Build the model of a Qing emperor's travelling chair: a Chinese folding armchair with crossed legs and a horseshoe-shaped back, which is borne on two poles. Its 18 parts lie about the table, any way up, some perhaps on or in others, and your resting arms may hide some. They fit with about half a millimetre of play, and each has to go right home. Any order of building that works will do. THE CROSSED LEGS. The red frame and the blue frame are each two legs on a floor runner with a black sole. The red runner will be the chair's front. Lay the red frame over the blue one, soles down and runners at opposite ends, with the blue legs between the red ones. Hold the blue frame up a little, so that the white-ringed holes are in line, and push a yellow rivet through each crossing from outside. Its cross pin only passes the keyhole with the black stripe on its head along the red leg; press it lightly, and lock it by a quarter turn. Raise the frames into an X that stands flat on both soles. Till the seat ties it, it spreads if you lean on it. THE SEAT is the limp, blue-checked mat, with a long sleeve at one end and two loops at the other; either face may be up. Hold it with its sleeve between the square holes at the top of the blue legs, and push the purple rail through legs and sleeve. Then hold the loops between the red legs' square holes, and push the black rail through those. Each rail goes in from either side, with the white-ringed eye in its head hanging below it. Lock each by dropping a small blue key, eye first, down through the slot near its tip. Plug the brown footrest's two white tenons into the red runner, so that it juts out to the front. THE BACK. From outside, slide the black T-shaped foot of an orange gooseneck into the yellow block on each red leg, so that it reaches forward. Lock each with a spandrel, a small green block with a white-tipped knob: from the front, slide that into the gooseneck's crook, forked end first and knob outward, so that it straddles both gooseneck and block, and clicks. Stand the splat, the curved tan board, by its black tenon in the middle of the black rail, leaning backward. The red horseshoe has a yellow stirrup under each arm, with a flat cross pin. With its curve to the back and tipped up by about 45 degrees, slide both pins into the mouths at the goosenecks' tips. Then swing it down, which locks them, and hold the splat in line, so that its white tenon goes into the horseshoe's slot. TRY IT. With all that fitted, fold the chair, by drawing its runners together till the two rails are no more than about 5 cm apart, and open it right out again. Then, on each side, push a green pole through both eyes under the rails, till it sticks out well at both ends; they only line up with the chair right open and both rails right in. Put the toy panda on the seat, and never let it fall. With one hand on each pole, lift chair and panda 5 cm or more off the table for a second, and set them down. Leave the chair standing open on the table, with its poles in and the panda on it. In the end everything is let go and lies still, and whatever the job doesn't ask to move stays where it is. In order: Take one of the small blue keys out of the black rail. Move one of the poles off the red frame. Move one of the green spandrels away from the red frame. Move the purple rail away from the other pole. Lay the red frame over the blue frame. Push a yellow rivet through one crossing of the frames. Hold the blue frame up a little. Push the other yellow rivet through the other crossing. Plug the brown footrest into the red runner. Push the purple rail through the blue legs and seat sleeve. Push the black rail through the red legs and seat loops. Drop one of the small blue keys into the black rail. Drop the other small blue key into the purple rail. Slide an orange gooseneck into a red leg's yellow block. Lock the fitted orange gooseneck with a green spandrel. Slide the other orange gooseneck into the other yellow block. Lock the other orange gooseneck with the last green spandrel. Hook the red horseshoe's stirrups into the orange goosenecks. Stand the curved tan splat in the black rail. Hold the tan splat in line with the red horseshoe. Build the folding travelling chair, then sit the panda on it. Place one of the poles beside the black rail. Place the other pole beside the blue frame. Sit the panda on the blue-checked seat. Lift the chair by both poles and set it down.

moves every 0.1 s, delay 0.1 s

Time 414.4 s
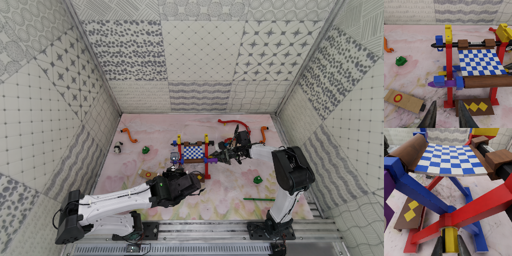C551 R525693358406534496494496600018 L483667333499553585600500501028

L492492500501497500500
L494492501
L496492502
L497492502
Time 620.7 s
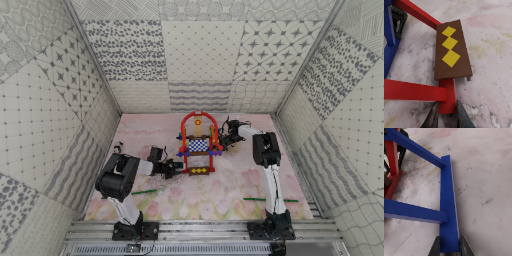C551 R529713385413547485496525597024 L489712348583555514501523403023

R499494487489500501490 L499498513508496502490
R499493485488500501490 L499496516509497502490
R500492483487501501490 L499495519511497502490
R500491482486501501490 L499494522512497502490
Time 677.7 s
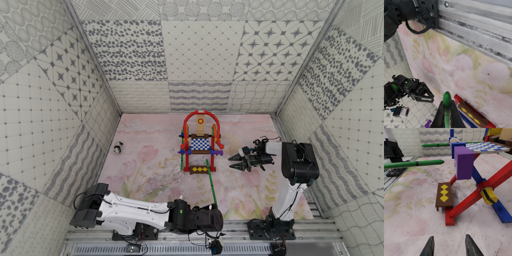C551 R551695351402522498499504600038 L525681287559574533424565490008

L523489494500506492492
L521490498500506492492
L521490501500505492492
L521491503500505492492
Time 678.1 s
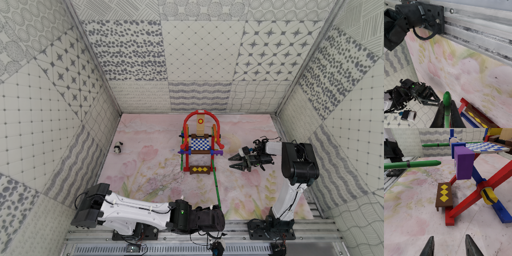C551 R551695351402522498499504600038 L529680286563572530426567496008

L520491505500504492492
L519492503499504493492
L517493501499503494492
L515494499499502494492
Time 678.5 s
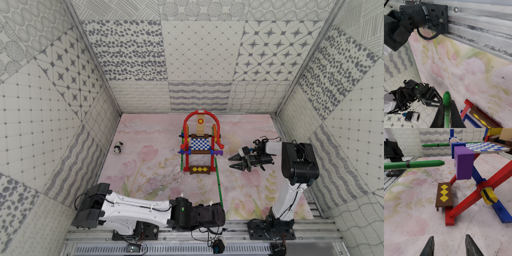C551 R551695351402522498499504600038 L530679287565571528427568498008

L515493499499502494492
L514492499499501493492
L514492500499501494492
L512493500499501494492
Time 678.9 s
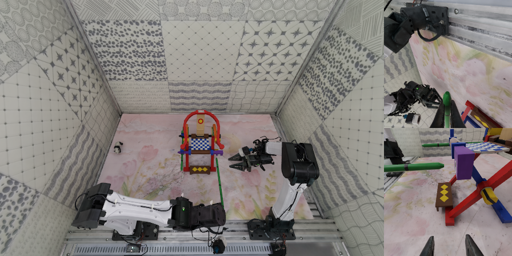C551 R551695351402522498499504600038 L531679287566570527427568499008

L510494500500501495492
L506496500500500497492
L503498500
hold
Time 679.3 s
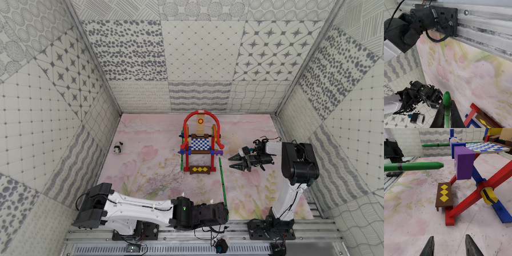C551 R551695351402522498499504600038 L534678287569567526430572499008

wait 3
L499501503
L499501506
L498502508500501500492
L499502509
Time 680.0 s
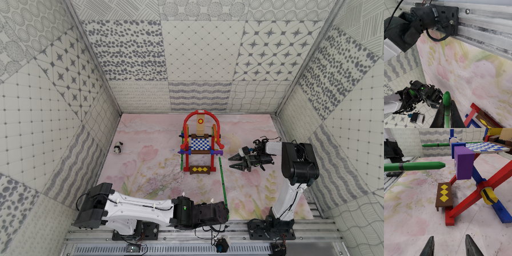C551 R551695351402522498499504600038 L535677287569567527430572499008

L499502505
L498503501
L498503499
L498503499
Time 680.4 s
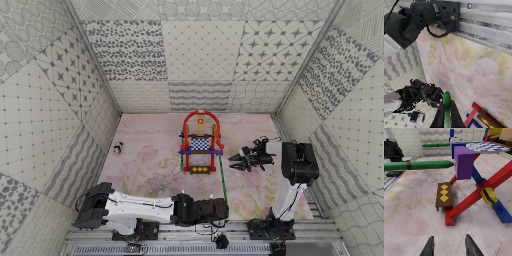C551 R551695351402522498499504600038 L535677290569567526431572499008

L497504499
L497503500
L497504500
L497503500
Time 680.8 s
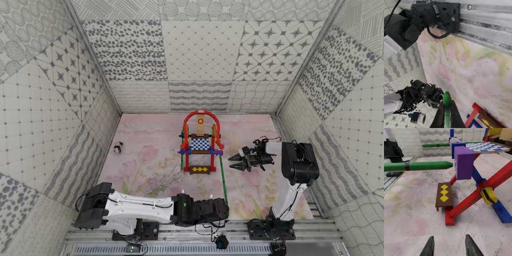C551 R551695351402522498499504600038 L535677290570567526431572499008

L497503500
hold
hold
L500498500
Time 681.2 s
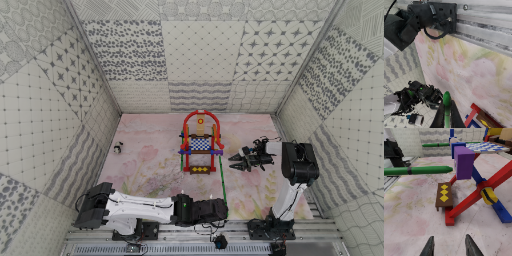C551 R551695351402522498499504600038 L534679290569568526430571499008

L500497500
hold
hold
hold
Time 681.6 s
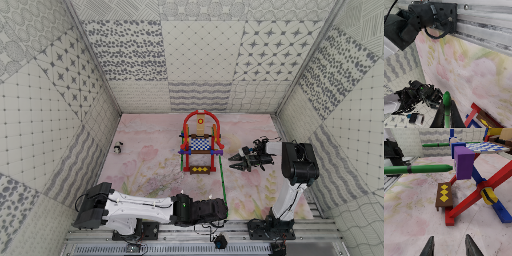C551 R551695351402522498499504600038 L534678290569567526430572499008

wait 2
L500499501
L501500502
L501500503500501500492
L501499503
L501499504
L501499504
L501499505
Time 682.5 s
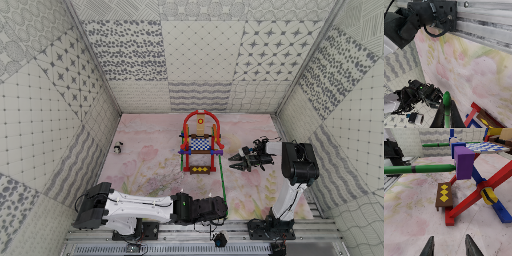C551 R551695351402522498499504600038 L534678291569568526430572499008

L502499506
L502499506
L502499506
L502499505
